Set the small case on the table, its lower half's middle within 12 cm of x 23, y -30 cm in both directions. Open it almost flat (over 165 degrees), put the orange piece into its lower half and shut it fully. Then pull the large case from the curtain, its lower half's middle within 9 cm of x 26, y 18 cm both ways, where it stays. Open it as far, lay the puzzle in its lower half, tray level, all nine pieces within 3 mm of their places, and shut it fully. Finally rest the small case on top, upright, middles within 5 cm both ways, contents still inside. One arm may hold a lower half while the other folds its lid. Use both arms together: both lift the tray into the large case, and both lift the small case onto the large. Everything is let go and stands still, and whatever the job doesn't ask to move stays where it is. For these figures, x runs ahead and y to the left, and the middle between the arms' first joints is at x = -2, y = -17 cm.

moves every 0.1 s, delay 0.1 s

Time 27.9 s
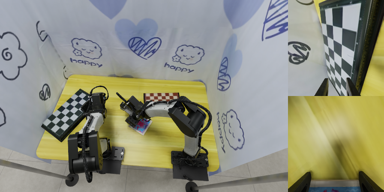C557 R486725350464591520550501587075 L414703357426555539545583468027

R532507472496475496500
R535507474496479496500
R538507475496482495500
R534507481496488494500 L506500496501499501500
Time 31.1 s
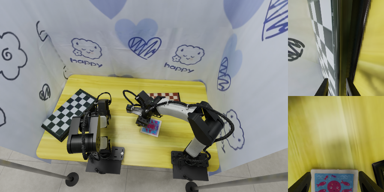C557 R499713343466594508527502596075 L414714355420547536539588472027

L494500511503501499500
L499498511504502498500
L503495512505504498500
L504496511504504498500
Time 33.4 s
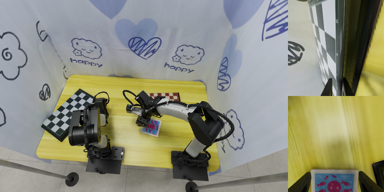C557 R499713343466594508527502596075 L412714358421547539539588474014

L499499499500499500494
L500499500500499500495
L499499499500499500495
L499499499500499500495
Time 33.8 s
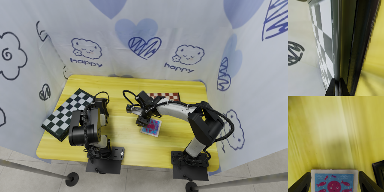C557 R499713343466594508527502596075 L412714359421547539540588474007

L499500498500499500495
L504494490494500500505
L508488480487500499500
L510474481487502496500
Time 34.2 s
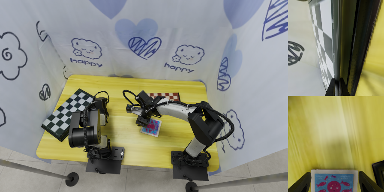C557 R499713343466594508527501596075 L412713358421548538541587473007

L512466485487505494500
L513472488483507488500
L515484489478509481500
L516494492475511477505
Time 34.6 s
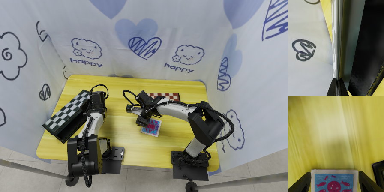C557 R499713343466594508527501596075 L414697358425554539544584469004

L516496493475512476500
L517497495476515477500
L518496498477516477500
L521497500478519479500
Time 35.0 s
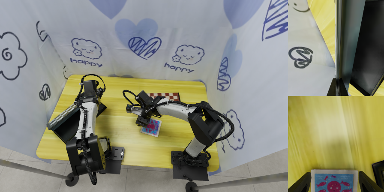C557 R499713343466594508527501596075 L416689359440573534556568453004

L523496502480521480500
L526498504481523482500
L528498506482525483500
R500490500504498503500 L531498509483526485500
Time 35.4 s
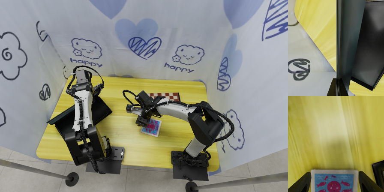C557 R499713343466594508527501596075 L419683362458586530557551435004

R500481500509497506500 L532498510484527486500
R499471501520493513495 L532498510485527488500
R499466501531490518495 L533498510486528490500
R498468503539489518490 L536498511488529491500
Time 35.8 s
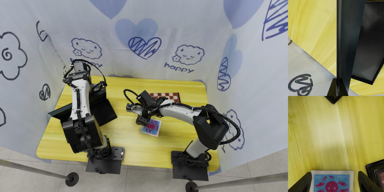C557 R498708343457589516524494597072 L425681365473593524547534419004

R492469510545490516490 L536498511488529492500
R486467517549493512490 L535498511489529493500
R484464522552496509492 L535498511489529494500
R482461525555501505490 L536500509489529495500
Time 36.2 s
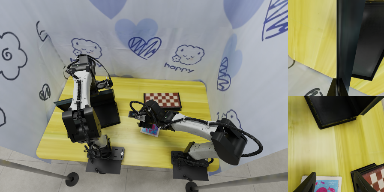C557 R496702342441570540514460590058 L433680370484597519527523406004

R483458528556505502492 L537501506488528496500
R483457530556510497490 L538502503487528497500
R485461532554515493493 L537502501486528499500
R486464532551520489492 L537502500486527499500
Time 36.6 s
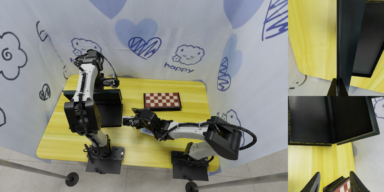C557 R486694347439542567510420560044 L443678375489598515502515401003

R487463533549523487495 L537503498485526500500
R486459535544524488494 L530504500489520500500
R485453536539524492500 L524504502492514499500
R492457532529520496500 L514504498494508499500
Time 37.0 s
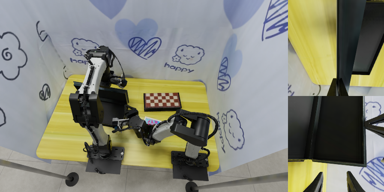C557 R477693356454517587498402518036 L453678379490599511481509402004

R498467527520516499500 L508504496495505499500
R506478517511511500500 L506504494495505499500
R508487510506507501500 L506504494494504499500
R510494506503505501500 L506504494495504499500
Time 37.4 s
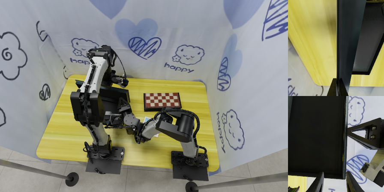C557 R472684362464500593496400498035 L454678380491599511479509403003

R509497506502504502500 L506504494495504499500
R509497506502504502500 L505504494495504499500
R509498505501504502500 L504504494496503499500
R507500505501503501500 L502502495497502499500
